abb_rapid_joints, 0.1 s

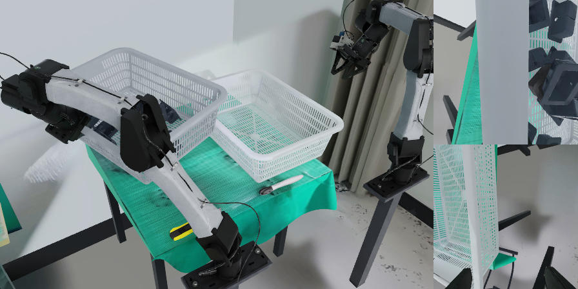R joints -23 99 97 -84 -32 -18, 333 -350 210, 24 48 -85, 0 -87 -49, 67. L joints 37 129 139 -92 39 10, 420 489 229, 48 -44 -76, 24 -77 59, 17. Camera -435 606 781, 68 -41 -60, -52 -86 0
T_ROB_R: MoveAbsJ [-22.7,99.5,96.5,-84.1,-32.4,-17.7], vmax, fine, tool0;
T_ROB_R: g_MoveTo 66.6;
T_ROB_L: MoveAbsJ [36.5,128.6,139.3,-92.0,39.5,9.7], vmax, fine, tool0;
T_ROB_L: g_MoveTo 17.4;

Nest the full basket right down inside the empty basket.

T_ROB_R: g_MoveTo 67.6;
T_ROB_L: MoveAbsJ [36.6,125.4,139.4,-91.3,46.1,9.6], vmax, fine, tool0;
T_ROB_L: g_MoveTo 0.0;
